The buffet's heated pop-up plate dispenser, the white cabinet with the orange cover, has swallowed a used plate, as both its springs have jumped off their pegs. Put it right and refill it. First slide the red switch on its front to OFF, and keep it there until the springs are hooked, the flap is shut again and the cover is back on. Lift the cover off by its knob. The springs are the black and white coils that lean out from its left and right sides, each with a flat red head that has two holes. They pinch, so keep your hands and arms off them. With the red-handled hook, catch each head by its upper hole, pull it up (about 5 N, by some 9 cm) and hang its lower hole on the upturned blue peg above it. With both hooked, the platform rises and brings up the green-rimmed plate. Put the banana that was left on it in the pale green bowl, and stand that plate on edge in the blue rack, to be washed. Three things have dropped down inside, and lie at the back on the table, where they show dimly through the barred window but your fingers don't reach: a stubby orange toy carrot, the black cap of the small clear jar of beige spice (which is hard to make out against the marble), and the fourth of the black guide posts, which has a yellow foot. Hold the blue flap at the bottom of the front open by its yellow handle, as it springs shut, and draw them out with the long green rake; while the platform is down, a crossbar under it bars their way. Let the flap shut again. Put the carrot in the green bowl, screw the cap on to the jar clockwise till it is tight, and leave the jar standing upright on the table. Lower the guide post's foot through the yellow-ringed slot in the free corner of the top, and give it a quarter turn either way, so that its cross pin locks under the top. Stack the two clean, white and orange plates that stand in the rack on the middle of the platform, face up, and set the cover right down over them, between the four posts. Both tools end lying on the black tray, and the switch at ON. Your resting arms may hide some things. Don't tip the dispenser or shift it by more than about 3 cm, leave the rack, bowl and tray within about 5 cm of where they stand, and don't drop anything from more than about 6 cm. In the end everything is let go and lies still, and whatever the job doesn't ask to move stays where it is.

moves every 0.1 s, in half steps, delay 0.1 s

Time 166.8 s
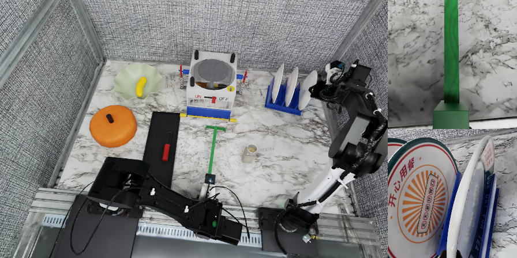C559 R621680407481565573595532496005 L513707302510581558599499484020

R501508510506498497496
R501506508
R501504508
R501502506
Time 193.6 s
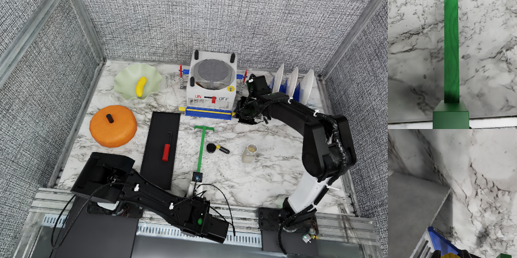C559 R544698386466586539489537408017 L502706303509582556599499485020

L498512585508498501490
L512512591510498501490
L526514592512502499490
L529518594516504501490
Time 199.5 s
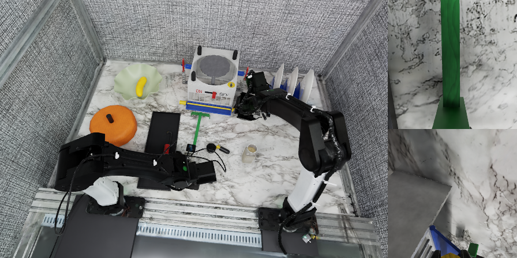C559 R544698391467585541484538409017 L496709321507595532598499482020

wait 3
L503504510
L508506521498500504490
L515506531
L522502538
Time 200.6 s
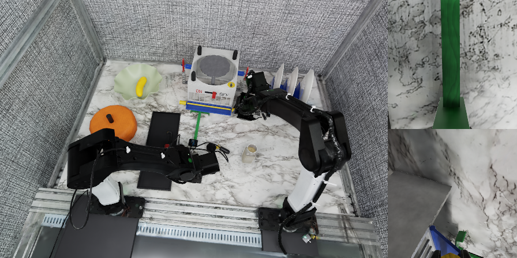C559 R544698391468585541484538409017 L497711328504595530599501484020

L525492550504504498490
L521490552504506498490
L521490552504506498490
L521488554504506498490
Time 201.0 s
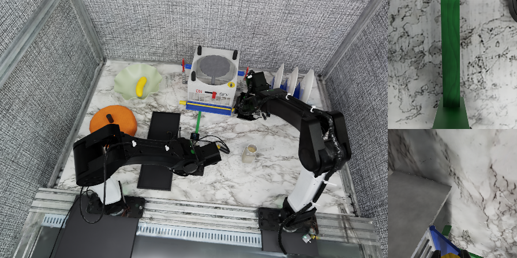C559 R544698391468585541484538409017 L499711335503595531599502485020

L523488554506506495490
L523488554506506495490
L523490556506506495490
L523490558506506497490
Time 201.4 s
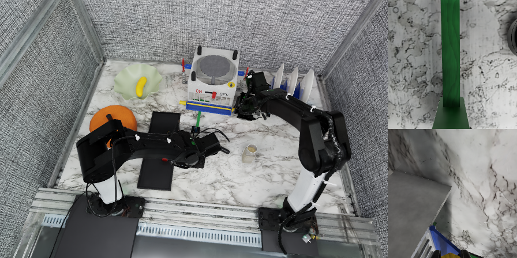C559 R544698391468585541484538409017 L500711343503595532599502485020

L523488558506506497490
L523488558506506497490
L521488558506506495490
L519488558506506495490
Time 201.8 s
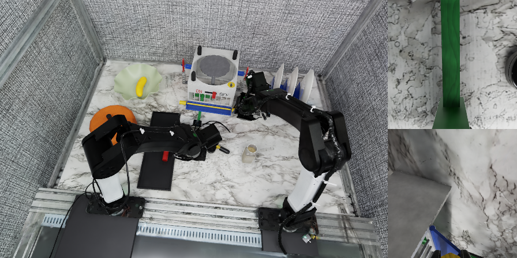C559 R544698391468585541484538409017 L501711350503594533599502485020

L517488559506506495490
L519486558508506495490
L520488560508506495490
L520488560508506495490
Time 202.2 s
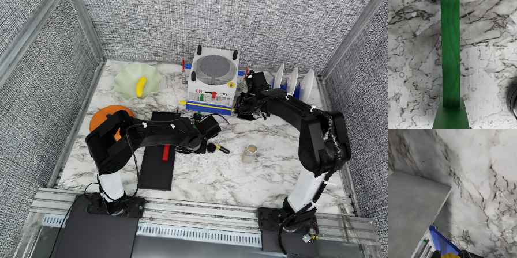C559 R544698391468585541484538409017 L501711357504594534599502485020

L518488563506506495490
L518488561506506495490
L518486561504506496490
L518488561504506496490
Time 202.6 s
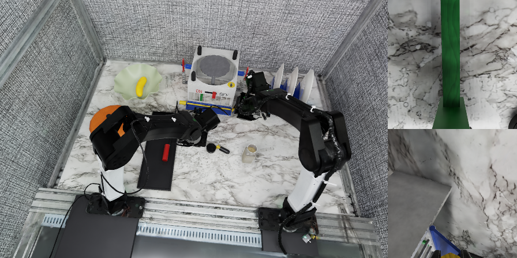C559 R544698391468585541484538409017 L502711365504594535599502484020

L516488547504506498490
L514490541504506498490
L514490539502506498490
L514490541
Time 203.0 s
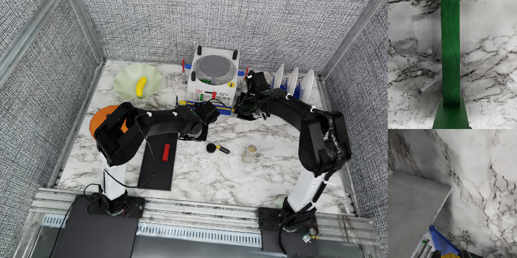C559 R544698391468585541484538409017 L503711370505593535599501483020

L511490535
L509492527
L508492523
L507492528
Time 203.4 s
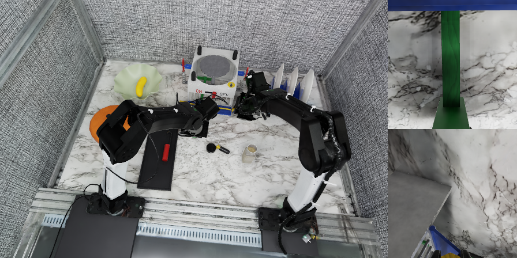C559 R544698391468585541484538409017 L503711373505593536599501483020

L507492532
L505492534
L506492526
L506492520
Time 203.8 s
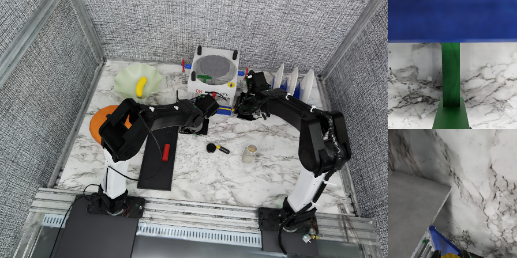C559 R544698391468585541484538409017 L503711376505593536599501483020

L505492514
L507492513
L507492513
L507492513
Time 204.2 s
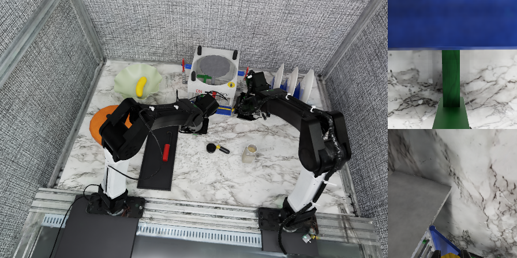C559 R544698391468585541484538409017 L504711377505593535599501483020

L505494512
L503496508
hold
hold
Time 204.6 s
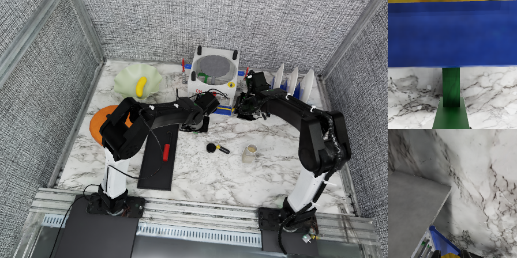C559 R544698391468585541484537409017 L504710378506593536598500482020

hold
hold
L496502502488500503490
L494506505476500504490
L494506503478500504490
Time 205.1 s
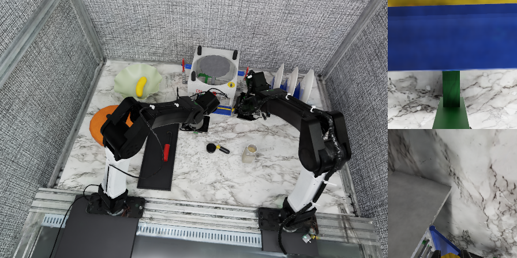C559 R544698391468585541484537409017 L505710379506594533598500482020

L489508493484500503490
L485508471488502505490
L489506463492502503490
L486504457
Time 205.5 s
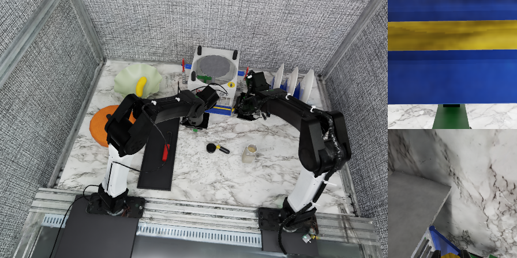C559 R544698391468585541484537409017 L504711380505596527598500482020

L483502449
L485494443
L484492437
L484494435
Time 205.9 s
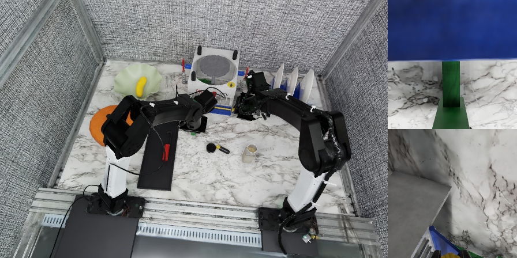C559 R544698391468585541484537409017 L501712374504596526598501481020

L484494435
L484494437
L486494437
L486496437
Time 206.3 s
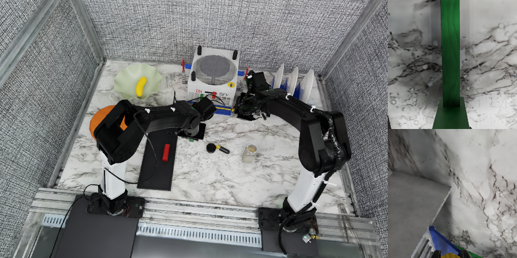C559 R544698391468585541484537409017 L500711366504596526598501480020

L486496437
L486496437
L484496439
L482496439
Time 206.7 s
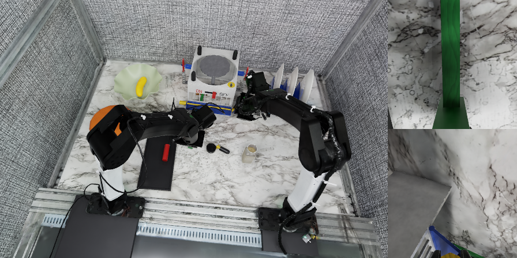C559 R544698391468585541484537409017 L499711358505597526598501480020

L482496439
L480496440
L481496442
L479496442
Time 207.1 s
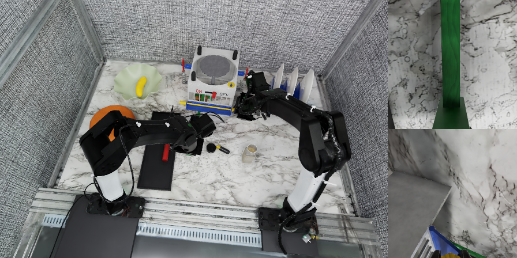C559 R544698391468586541484537409017 L497711350505597525598500480020

L477496442500494500490
L475496442500494500490
L473496442500494502490
L472498440500494502490
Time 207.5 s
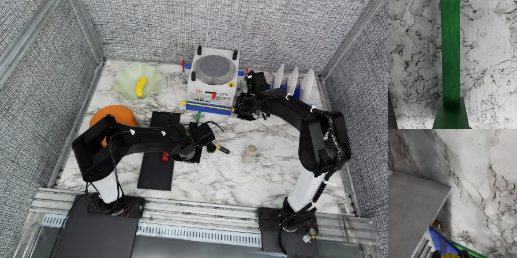C559 R544698391468586541484537409017 L496711342506597525598500479020

L472498440500494502490
L471498442502492502490
L469498445502492502490
L467498445502492502490
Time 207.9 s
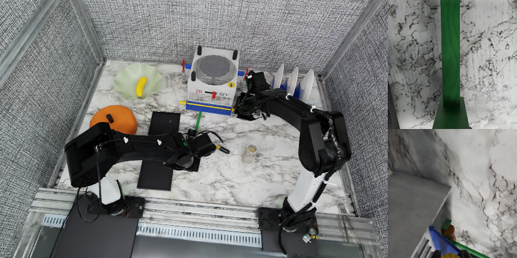C559 R544698391468586541484537409017 L495711334507597524598499479020

L463498447502492502490
L459496450502494504490
L455494450500496504490
L453492452
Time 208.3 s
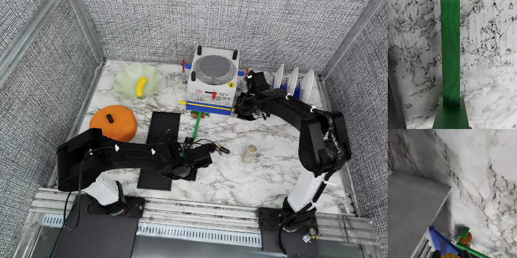C559 R544698391468586541484537409017 L492710326507597524598498478020

L449492452500498504490
L451494450
L451496448501498506490
L453498446501498506490
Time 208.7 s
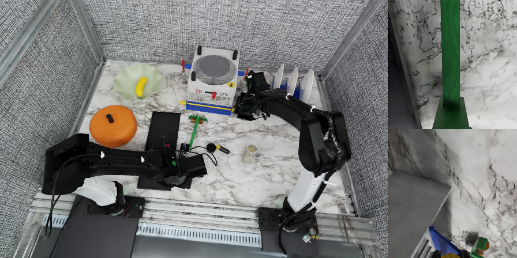C559 R544698391468586541484537409017 L489708318508597522597497476020

L453500448501498506490
L453502448501498506490
L453502450501496506490
L455502452503496506490
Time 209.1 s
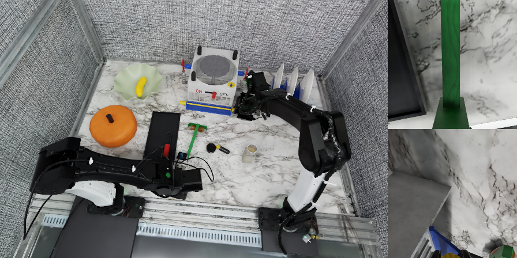C559 R544698391468586541484537409017 L485707308509597521596498472020

L458502460503496506490
L459504470502494504490
L465504485504492504490
L465506489505492506490
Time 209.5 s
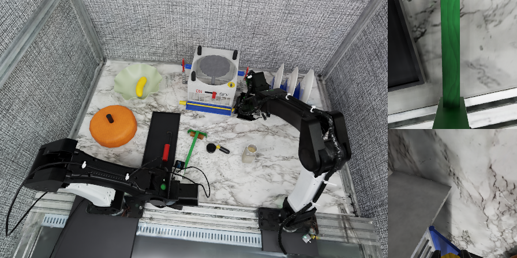C559 R544698391468586541484537409017 L483707302509598520596497471020

L469504491505494506490
L469504489505496506490
L469504489505496506490
L469504489504496504490
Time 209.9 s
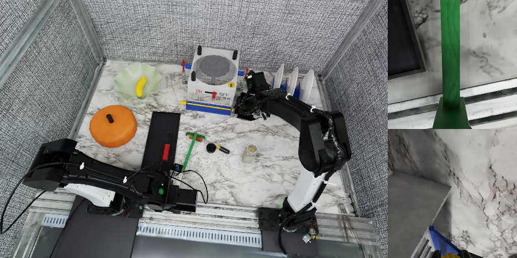C559 R544698391468586541484537409017 L482707299508598519596498471020

L469504491504496504490
L470504497504496504490
L472504503505496506490
L472504507507496505490
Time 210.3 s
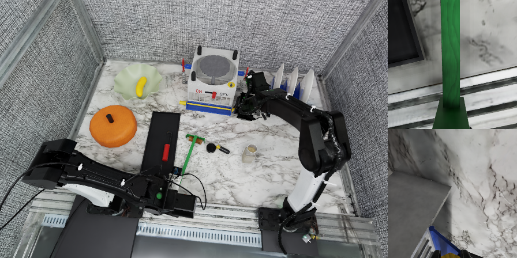C559 R544698391468586541484537409017 L482707297509598519596497471020

L472504507507496505490
L474504506507496505490
L475504508506496503490
L479504508504498504490
